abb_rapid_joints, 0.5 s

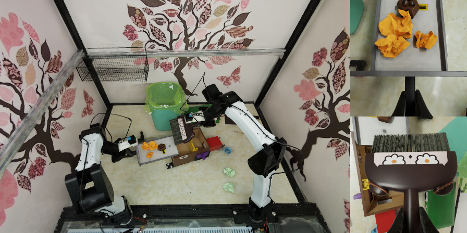R joints 28 113 122 -76 -17 -73, 372 -55 241, 18 43 -89, 94 18 28, 22. L joints 21 85 66 -75 36 97, 254 293 152, 16 -57 -81, -97 -26 0, 12. Camera -124 62 889, 64 0 -76, -2 -100 -1
T_ROB_R: MoveAbsJ [27.9,112.9,121.7,-76.3,-16.8,-73.5], vmax, fine, tool0;
T_ROB_R: g_MoveTo 21.7;
T_ROB_L: MoveAbsJ [21.0,84.9,66.2,-74.9,36.3,96.7], vmax, fine, tool0;
T_ROB_L: g_MoveTo 11.9;

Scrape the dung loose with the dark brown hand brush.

T_ROB_R: MoveAbsJ [26.4,111.4,120.9,-77.1,-17.8,-74.8], vmax, fine, tool0;
T_ROB_R: g_MoveTo 0.0;
T_ROB_L: g_MoveTo 0.0;
